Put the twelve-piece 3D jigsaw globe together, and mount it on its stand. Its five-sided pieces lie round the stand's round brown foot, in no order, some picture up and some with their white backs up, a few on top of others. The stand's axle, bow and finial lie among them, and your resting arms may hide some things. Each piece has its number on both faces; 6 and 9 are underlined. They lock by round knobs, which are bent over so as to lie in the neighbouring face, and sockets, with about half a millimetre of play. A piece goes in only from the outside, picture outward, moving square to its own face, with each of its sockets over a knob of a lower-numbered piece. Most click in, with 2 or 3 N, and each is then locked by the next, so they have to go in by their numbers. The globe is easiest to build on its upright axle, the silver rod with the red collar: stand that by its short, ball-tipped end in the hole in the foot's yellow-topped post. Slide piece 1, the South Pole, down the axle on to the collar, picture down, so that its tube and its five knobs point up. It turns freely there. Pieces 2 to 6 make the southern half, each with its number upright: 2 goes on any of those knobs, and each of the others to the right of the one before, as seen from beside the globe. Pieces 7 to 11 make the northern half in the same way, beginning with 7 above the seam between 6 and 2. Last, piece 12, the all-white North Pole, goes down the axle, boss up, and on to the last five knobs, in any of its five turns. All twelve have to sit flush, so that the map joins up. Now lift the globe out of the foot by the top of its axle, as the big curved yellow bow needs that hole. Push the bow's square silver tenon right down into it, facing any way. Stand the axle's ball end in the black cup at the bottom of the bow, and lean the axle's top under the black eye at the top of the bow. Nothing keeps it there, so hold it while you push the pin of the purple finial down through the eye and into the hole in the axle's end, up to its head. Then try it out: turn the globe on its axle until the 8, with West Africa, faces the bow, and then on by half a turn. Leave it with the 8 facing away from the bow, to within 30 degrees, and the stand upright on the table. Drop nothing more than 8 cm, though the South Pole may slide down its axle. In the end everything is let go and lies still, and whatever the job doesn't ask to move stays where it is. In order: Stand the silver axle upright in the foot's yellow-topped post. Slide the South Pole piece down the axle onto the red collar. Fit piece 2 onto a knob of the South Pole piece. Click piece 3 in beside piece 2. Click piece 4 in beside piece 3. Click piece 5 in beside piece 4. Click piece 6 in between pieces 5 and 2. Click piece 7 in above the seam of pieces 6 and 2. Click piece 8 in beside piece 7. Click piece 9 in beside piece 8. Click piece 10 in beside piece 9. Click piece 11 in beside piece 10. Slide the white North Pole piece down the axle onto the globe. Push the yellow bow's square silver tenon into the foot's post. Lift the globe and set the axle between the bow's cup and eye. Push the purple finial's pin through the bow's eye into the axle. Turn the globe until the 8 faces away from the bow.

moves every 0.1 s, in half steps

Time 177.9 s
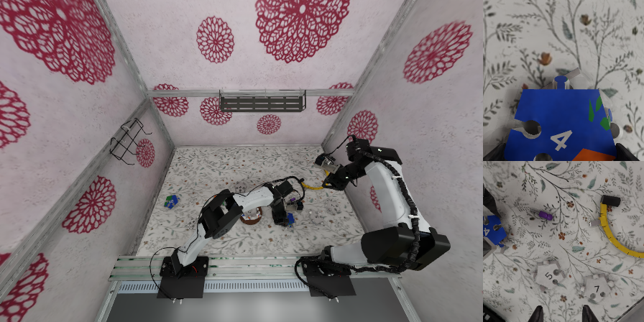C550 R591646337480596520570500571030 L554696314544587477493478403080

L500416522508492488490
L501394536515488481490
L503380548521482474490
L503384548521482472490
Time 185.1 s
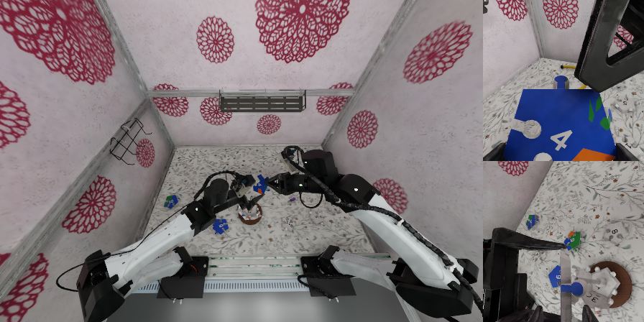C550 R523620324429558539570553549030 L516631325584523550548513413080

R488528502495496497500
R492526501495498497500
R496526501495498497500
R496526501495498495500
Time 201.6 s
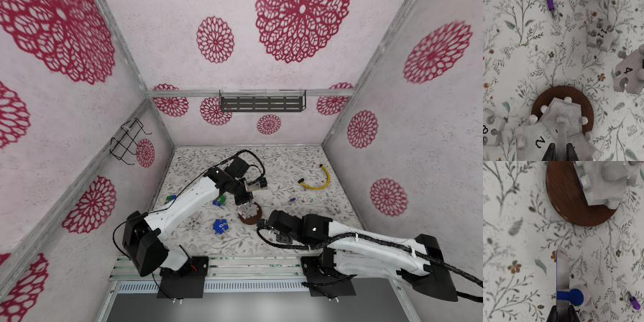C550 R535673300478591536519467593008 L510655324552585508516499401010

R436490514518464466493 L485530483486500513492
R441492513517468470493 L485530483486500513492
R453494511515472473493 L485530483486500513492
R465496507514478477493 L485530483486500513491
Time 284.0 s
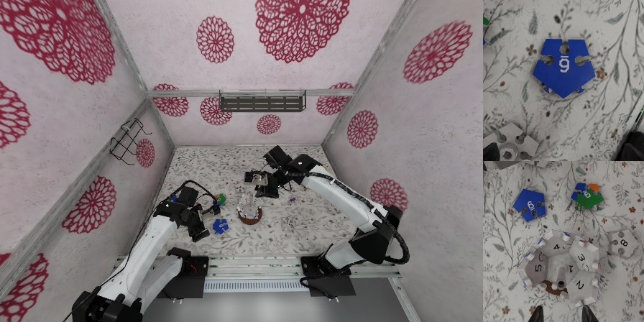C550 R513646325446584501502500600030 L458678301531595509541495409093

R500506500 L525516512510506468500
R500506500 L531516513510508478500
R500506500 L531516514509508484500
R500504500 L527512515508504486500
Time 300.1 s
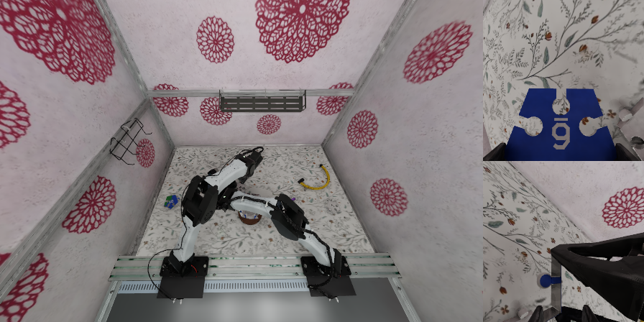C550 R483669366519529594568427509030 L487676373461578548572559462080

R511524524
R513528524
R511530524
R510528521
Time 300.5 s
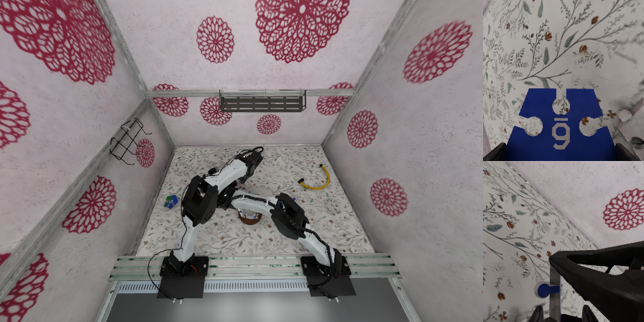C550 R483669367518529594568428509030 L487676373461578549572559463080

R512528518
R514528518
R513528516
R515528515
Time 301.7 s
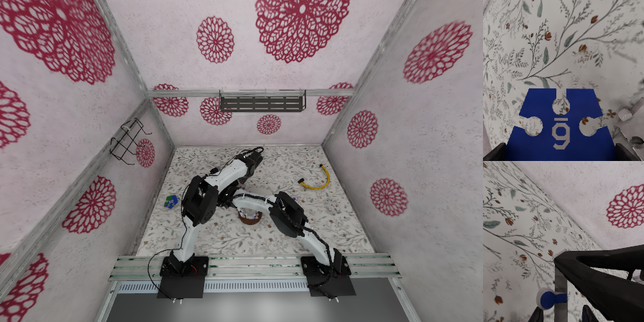C550 R485673370519530594568428509030 L487676373461578548571559462080

R499498496
R499498496
R499498496
hold
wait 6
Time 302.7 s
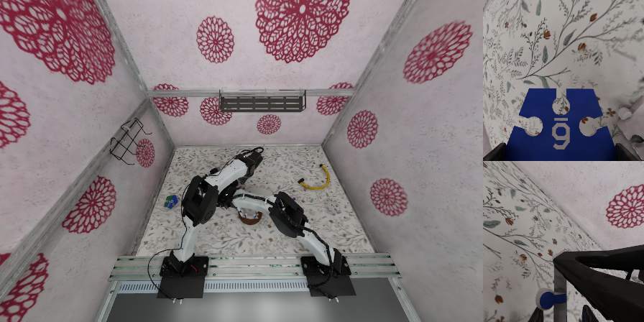C550 R485673370519530594568427509030 L487676373461579548571559462080

R500498498500500500470
R500498500500500500470
R500498500500500500489
R500494500500500500493
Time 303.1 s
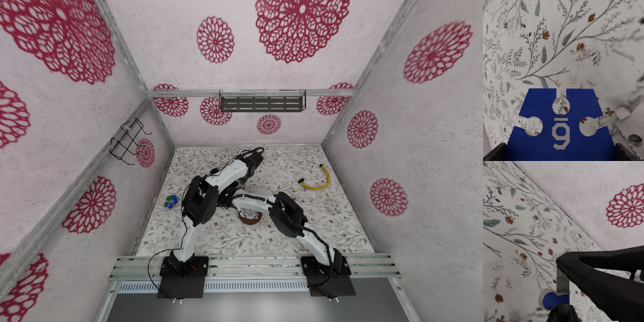C550 R485673370520530594568427509008 L487677373461579548571559461080

R500494500500500500493
R500494500500500500493
R500494500
R500496500
R500496500
R498494500
R498494500
R498496500
R498494500
R498494500
R498494500
R498494500
R498494502
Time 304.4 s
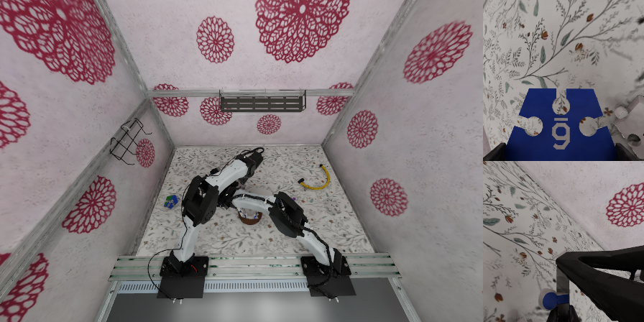C550 R485673370520530593568427509008 L487677373461579548571558461080

R498494502
R498494500
R498496500
R498496500
R498496502
R498496500
R498496500
R498496500
R498496500
R498496500
R498496502
R498496502 L500500500502500500515
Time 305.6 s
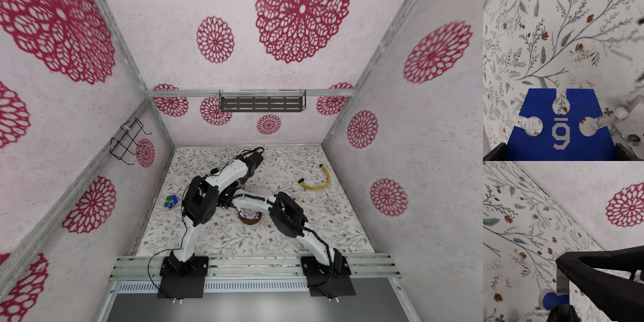C550 R485673370520530593568427509008 L487676373461579548571559461080

L500500500502500500515
L500500500500500500514
R500506498 L497502494
R502512498 L494504491
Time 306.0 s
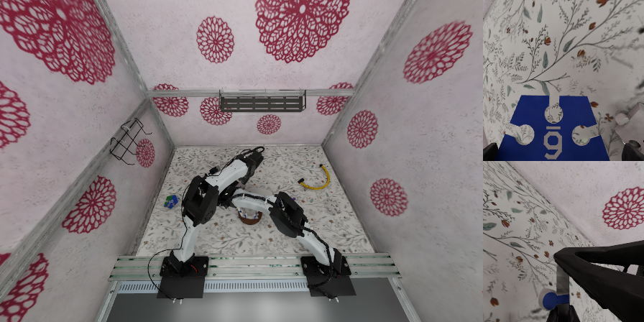C550 R485671370520528594567426508008 L488676374462578550572559463093

R502514498 L496504491
R502512498 L501492484
R502512498 L508480476
R502512498 L513468473
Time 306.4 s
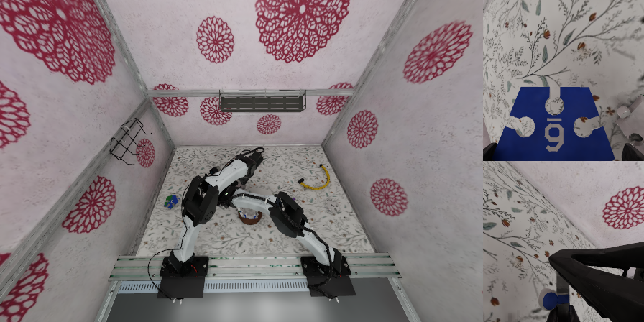C550 R485672370520529594567426508008 L487676372460578548571559461093

R502510498 L520456474
R500506498 L523450473
L521448472
L506430487507496493494
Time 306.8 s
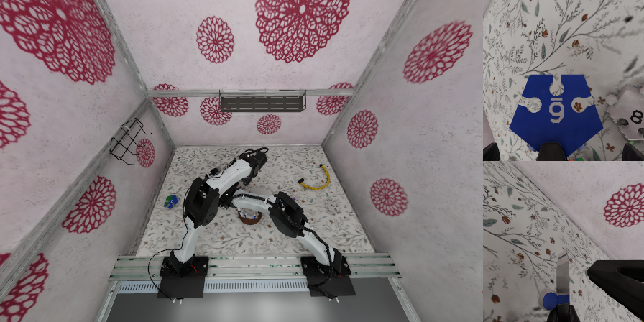C550 R485673370521529594567427508008 L491671369461579547570559461093

L492416500510494488494
L481398510514492485490
L479382510515492481493
L477382508517492481500
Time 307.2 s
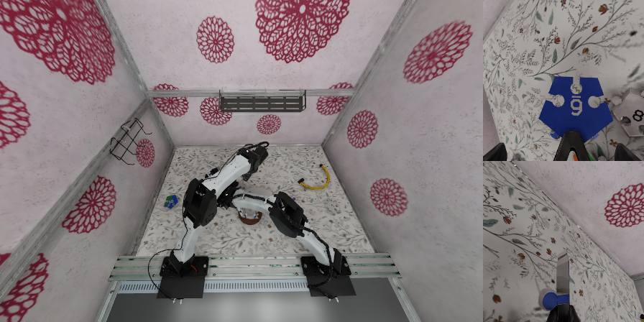C550 R485673370520529593568427508008 L490661371463578550574558465082

L474382501516492479493
L473386495514494479493
L473382495514494479500
L478406494511496482500
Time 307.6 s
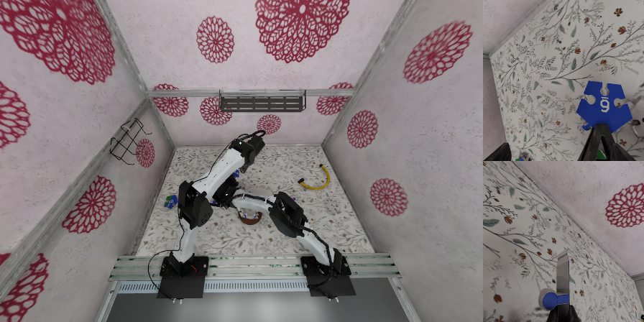C550 R485673370520529593568427509008 L487649372466577554578556471076

L475408488510496480493
L472408481510496480493
L468394482514496477500
L475406484512496479500
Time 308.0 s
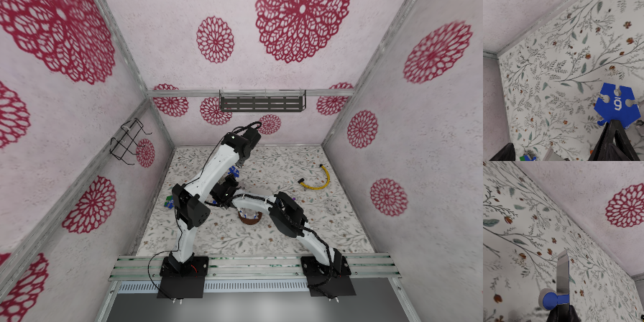C550 R485673370520530593568427509008 L483637372468576557582552476070

L472404479514496477493
L469406473512496477493
L462402471514496477500
L469416475512498479500
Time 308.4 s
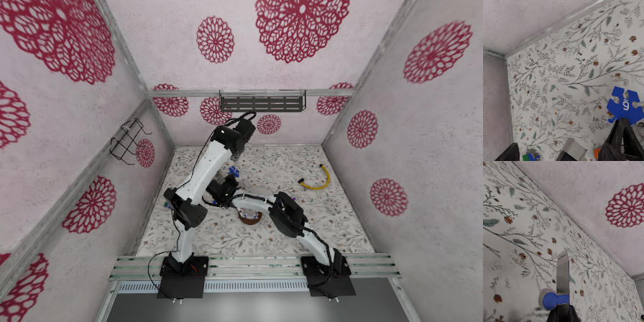C550 R485673370520530593568427509008 L479626371471574561586548482063

L455424468510496480492
L446432463508496480492
L438434463508494480500
L429454456503492483493
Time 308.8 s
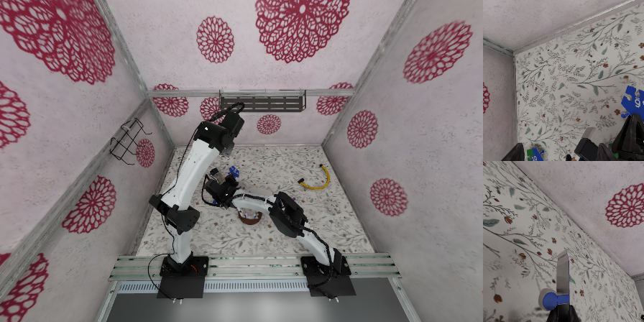C550 R485673370520530593568427509008 L470617367473573563589543488055

L426478455499492486493
L426500455494492489500
R509470496498500502493 L433512456495494487493
R519442492494500503493 L440512460499494486493
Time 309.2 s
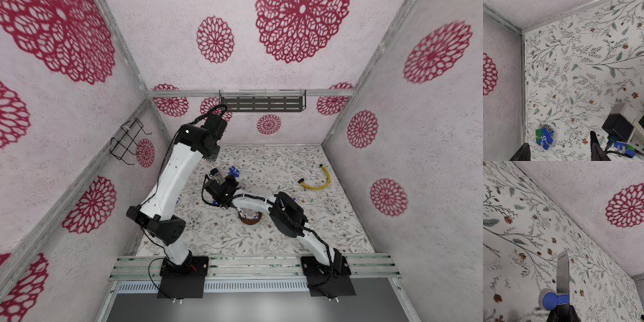C550 R485672370520530593568427509008 L455620359469577555591542493045

R528416489493500505493 L445516457501496486500
R523426492495500505493 L469500475506500487500
R531428490493502505493 L473506475506500487493
R537436489491502504493 L471514473506498487493
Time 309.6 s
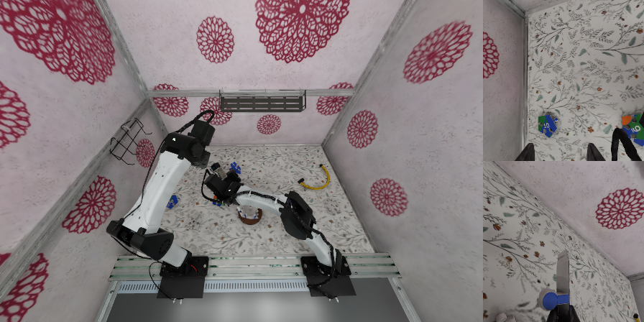C550 R488660367518532593570429511008 L447624353468579552592539497039

R544432486486502503493 L458530461502496487500
R535440491491502504493 L471514473504500489500
R538432487491502506493 L477512474506500487500
R542432484491502506493 L478522470506500487500
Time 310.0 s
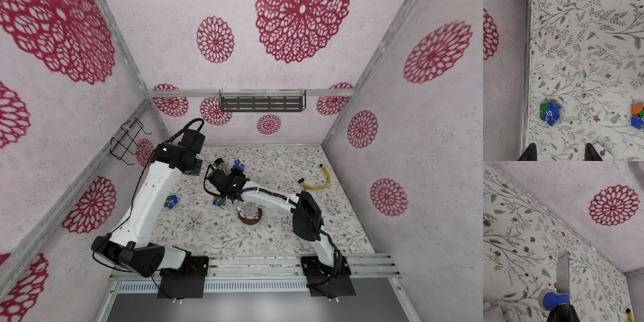C550 R493652366518536591571431513008 L440628347467581548593538500037

R551430478489502506493 L468540457502498487500
R540442484493502505493 L480524471504500489500
R545440481493504505493 L485522474508500488500
R549444479491504504493 L487530474508500488500
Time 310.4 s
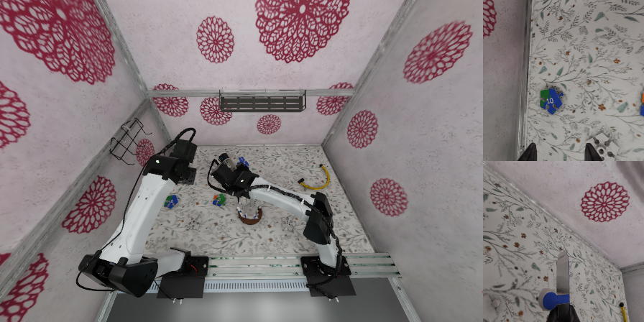C550 R499642363517540590573433515008 L434635340466583545593536504037

R556440473489504504493 L476546458504498489500
R545450479491504504493 L487528472504500489500
R549454481489504506493 L489528476506500489500
R553466480487504507493 L491536475506500489500
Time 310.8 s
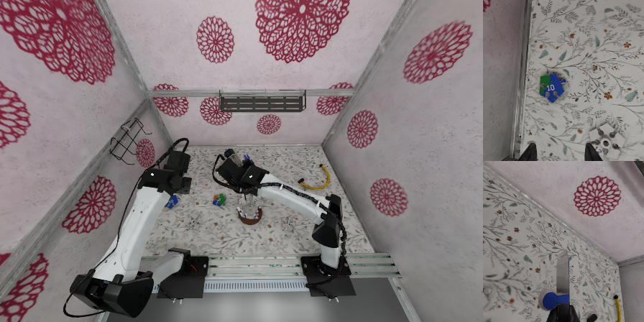C550 R506634359517544588575436517008 L429643332466585541594534508037

R563472476483506507493 L484556460502498489500
R551480480487506505493 L493534475504500489500
R550498483483506507493 L496534478506500489500
R544514488481508508493 L499538482508500488500
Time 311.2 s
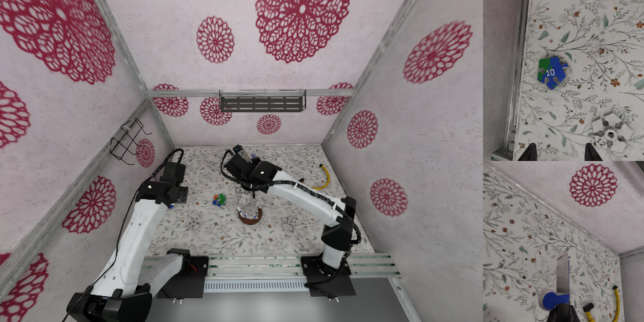C550 R513629356517550585579441519008 L425651324466586537594532511037

R543524490479508508493 L495548472504500489500
R541526490481508506493 L498538476506502491500
R531524490484506503493 L503520493509504492500
R527526491483506505493 L507508505509506492500
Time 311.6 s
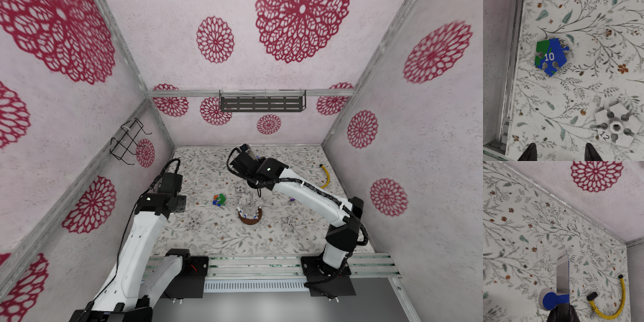C550 R518631355517556581582446520008 L423658319467587536594530513037

R525530493483506507493 L510500512507506493500
R526532495483508507493 L511498514507506493500
R525530493485508505493 L510498512505506495500
R519526494487506505493 L510498512505506495500
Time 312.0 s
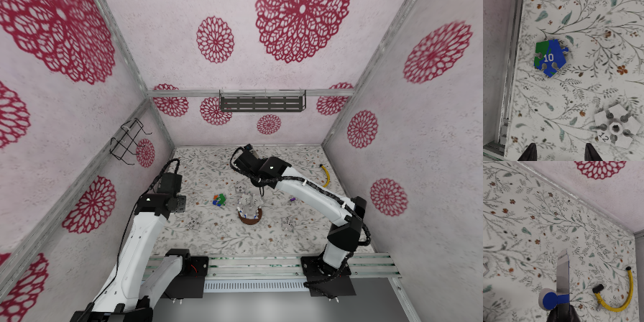C550 R521634355517561577584450520008 L423658319467587536594530514037

R519524492487506505493 L510498512505506495500
R521522494487506505493 L508498511505504495500
R521522494487506505493 L507498507504504497500
R517518495490506502493 L503500504
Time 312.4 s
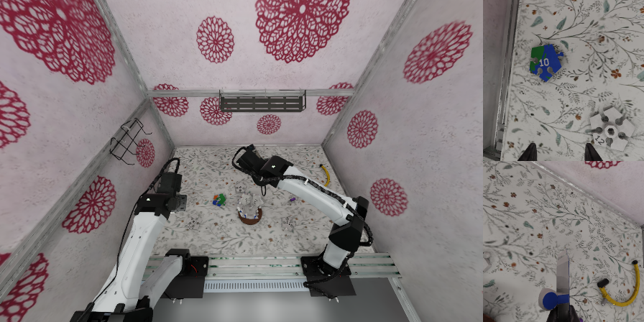C550 R523636355517565574587455520008 L424658320470587539595528512037

R513514495492504500493
R509512496494502499493
R507510497493502497493
R509510496495502497493
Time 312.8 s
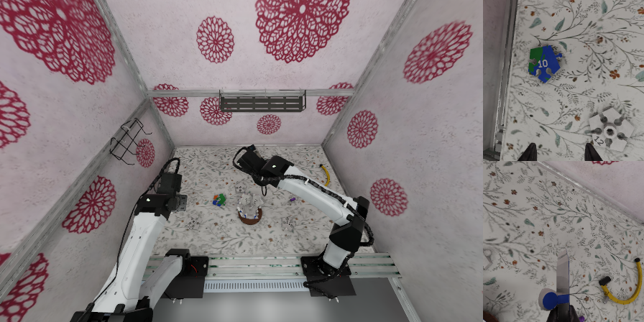C550 R523637354517566573587455521008 L425658321470587539596527511037

R508508499
R506506499
R506506499
R502504500
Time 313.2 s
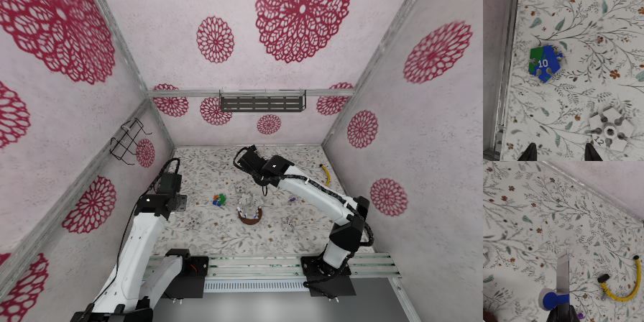C550 R525637354518567572587455520008 L425658321470587539596527512037

hold
hold
hold
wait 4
R514524497490508510493
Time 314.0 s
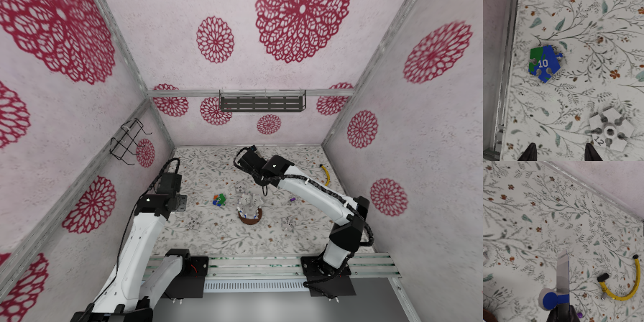C550 R525637354518568572587455520008 L425658321470587539596527512037

R531546494479516518493
R546564487470524524493
R553570478464526527493
R547560467465526529493
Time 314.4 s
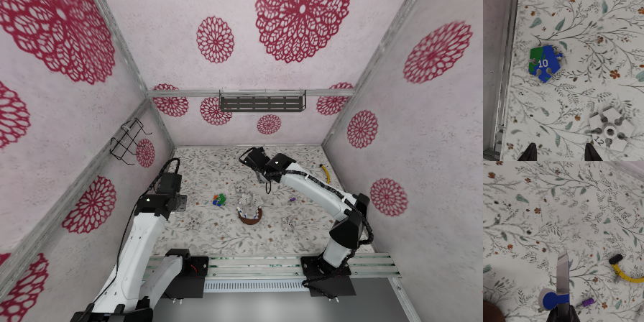C550 R532647354520579559593466514008 L425658321470587539596527512037

R541552460465528533493
R538548454465528533493
R537548450465530531493
R535548447465530529493
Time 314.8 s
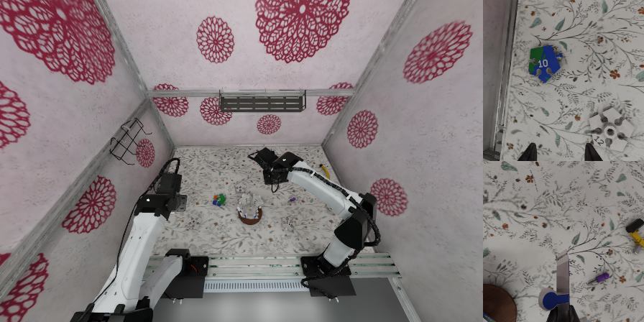C550 R538654350516588544598480505008 L425658321470587539596527512037

R530546445465532529493
R523544441465530531493
R517544438465528533493
R504544434467522539493
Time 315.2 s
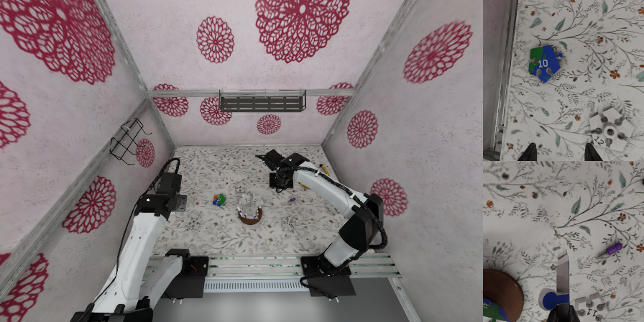C550 R544663343509597524599494488008 L425658321470587539596527512037

R489546433467518543493
R470544436473508550493
R454542439477498553493
R443536444486488558493
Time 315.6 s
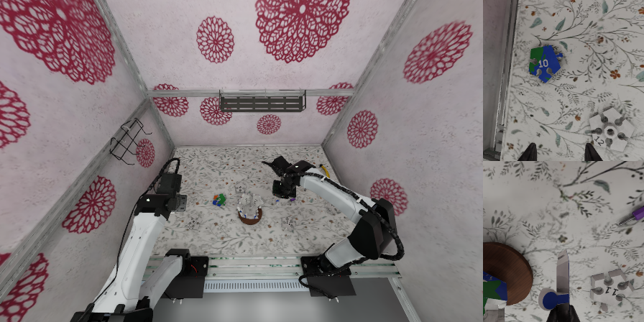C550 R543671333490599510598511481008 L425658321470587539595527512037

R435530447491482559493
R432524450497478560493
R432518452499474559493
R445506470503478546493 L528490509501508496500
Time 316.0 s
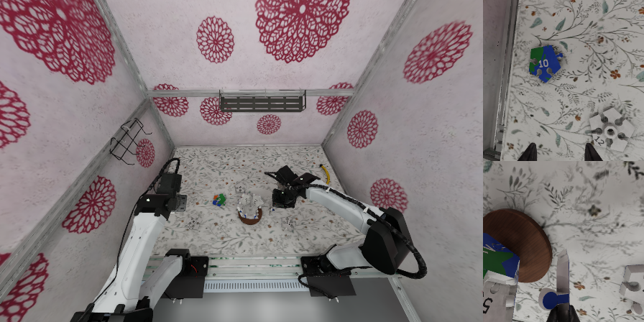C550 R538677325469595504594531484008 L424658321470587539595528512037

R459494485504482532493 L554480518505516493500
R469488500506486521493 L577470528506524491500
R482492499505488513493 L587460528508524488500
R489494496502490510493 L590456526510522486500
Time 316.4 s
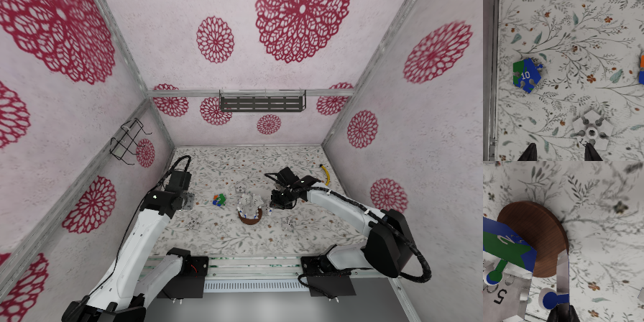C550 R534676324459591504591541488008 L433656323476587543597526501037

R491496494501490508493 L589460518507520484500
R493498493501492506493 L590464512505520485500
R497500494501496504493 L591464505503520483500
R499500496 L592464501503522483500
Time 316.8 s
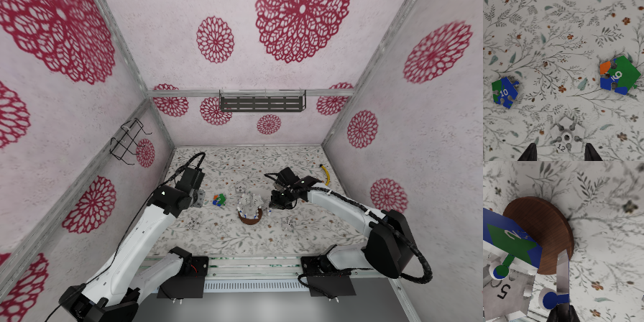C550 R533676323456590503589544492008 L448650326488586549597521487037

L593464495501522482500
L596466490501522482500
L595468486499522482500
L594470482499520482500
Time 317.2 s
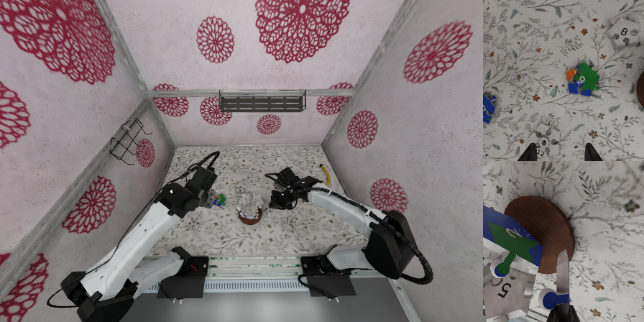C550 R533676323456590503589544492008 L462646325499586551595516474037

L596470480497520482500
L594472478497520482500
L596478482497520482500
L599484485497520484500
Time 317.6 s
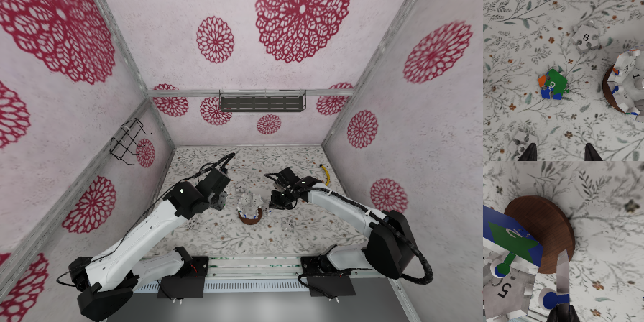C550 R533676323456590503589544492008 L476644322509586550592512463037

L600486489497518484500
L605490497497518482500
L604494501498516480500
L600494504498514480500
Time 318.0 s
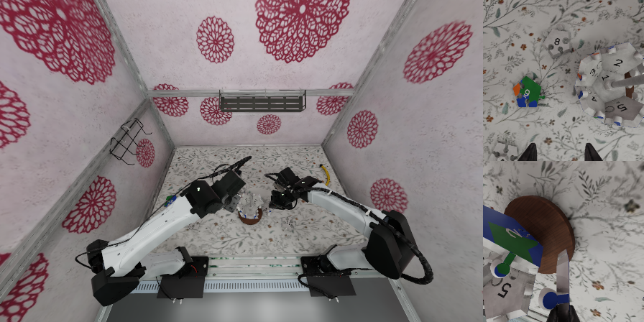C550 R533676323456590503589544492008 L487645321515587547589509456037

L582492503501512482500
L574486502501510482500
L567486500501510484500
L565488498499510484500
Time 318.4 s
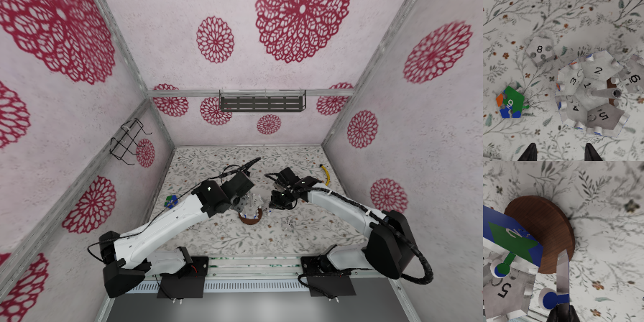C550 R533676323456590503589544492008 L496647321520587546587506451037

L560488497499508486500
L552488496499506486500
L550484497499506486500
L546484497499506486500
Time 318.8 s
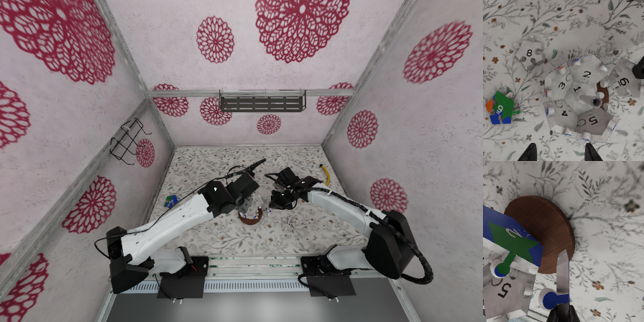C550 R533676323456590503589544492008 L500648321522587545586505449037

L546486497500506488500
L546486497500508488500
L542486496500506488500
L536484497500506488500
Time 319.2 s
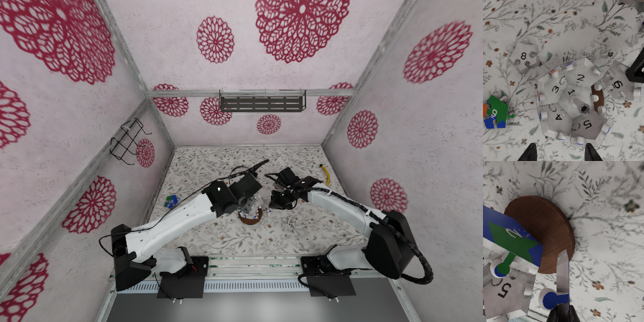C550 R533676323456590503589544492008 L503649321523586545585504448037

L532482496500504488500
L528482497500504490500
L528484497500504490500
L528484497500504490500
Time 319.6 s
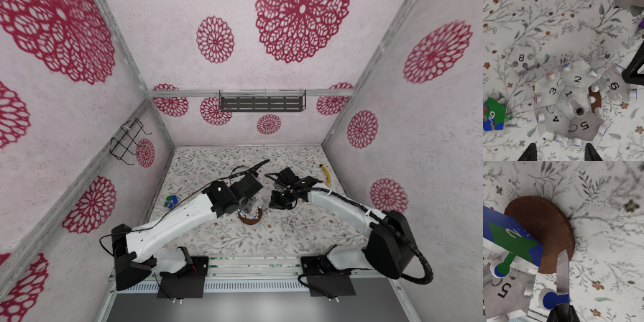C550 R533676323456590503589544492008 L504648321525586545585503447037

L524486498499504492500
L514492499499502494500
L506496499
hold
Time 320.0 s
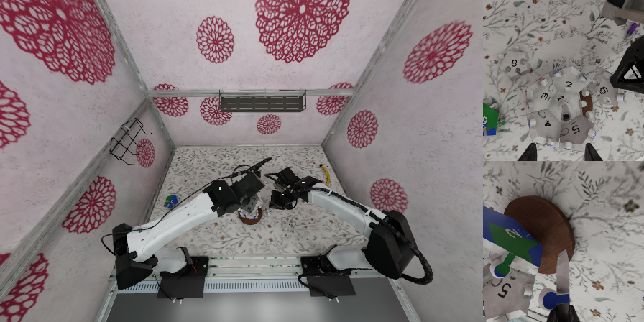C550 R533676323456590503589544492008 L507646321528585544584500446037

hold
hold
L503514507
L509526515
L510534521
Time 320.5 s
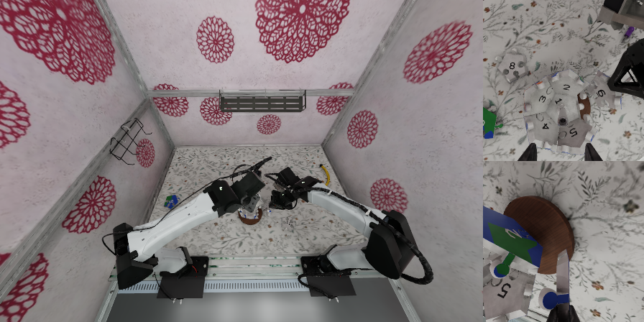C550 R533676323456590503589544492008 L508647322530584545584499446037

L505536517
L503536514
L501532514
L501532514
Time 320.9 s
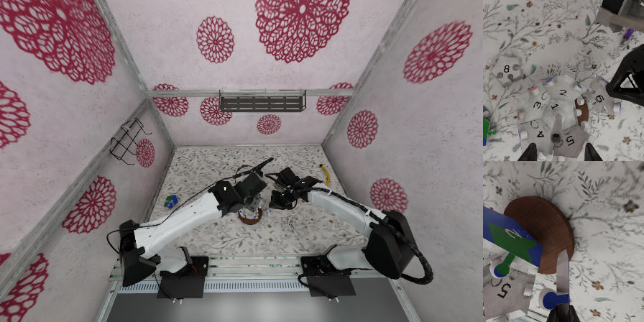C550 R533676323456590503589544492008 L510649323531584544584498446037

L499534514
L498534513
L496534513
L494532511
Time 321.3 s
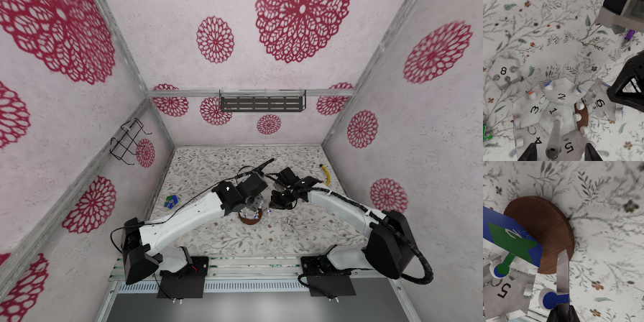C550 R533676323456590503589544492008 L512652324531584544584498446037

L494526509
L491522508
L489520506
L489520506499500506500
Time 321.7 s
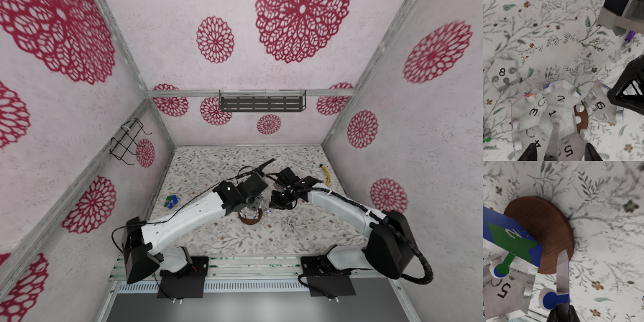C550 R533676323456590503589544492008 L512653325531584544584497446037

L489520504499500506500
L491516504499500506500
L494510501
L496504503
